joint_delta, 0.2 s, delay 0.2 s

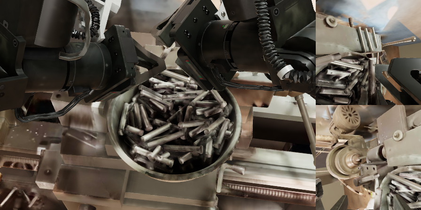R joints 39 76 76 -37 -5 72, 299 -50 297, 57 57 -59, -23 -59 -78, 55. L joints -46 81 72 -23 13 -55, 271 -27 283, 41 -76 -51, -18 -61 77, 10. Camera -65 -38 683, 56 1 -83, 0 -100 -2

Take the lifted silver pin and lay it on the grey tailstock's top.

R510508481531504508461 L500500500500500500490
